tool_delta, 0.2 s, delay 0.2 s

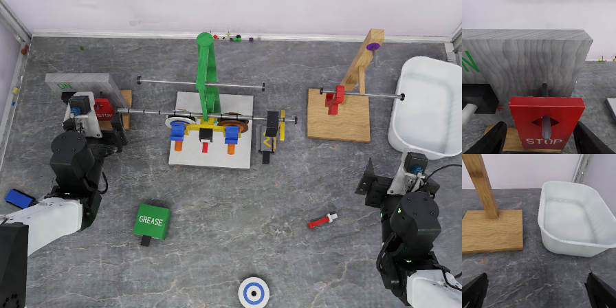R 337 719 222, 23 38 89, 97 -8 -22, 92. L -285 722 350, -2 31 95, 100 0 2, 70. Camera 817, 0 94 33, 100 0 0

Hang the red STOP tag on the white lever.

L514502497498504501501
